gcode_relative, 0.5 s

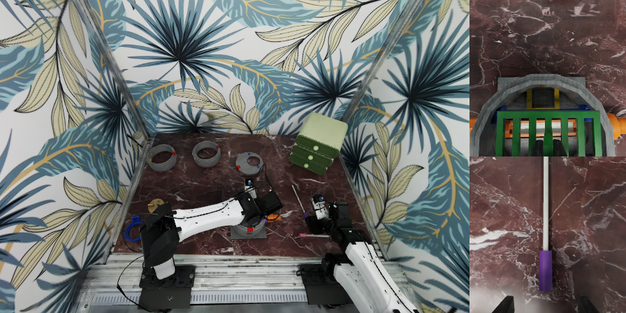R 203 -292 56, 55 11 -83, 19 -98 0, 49. L 223 -10 135, 51 -6 -86, 1 -100 7, 7. Camera -99 68 890, 61 -2 -79, -1 -100 2

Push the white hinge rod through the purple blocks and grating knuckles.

T1 G91 G1 X-0.7 Y0.0 Z-0.4 A0.0 B0.2 C0.0 S50.3
T2 G91 G1 X1.5 Y1.2 Z-11.1 A-0.4 B-0.1 C0.5 S0.0
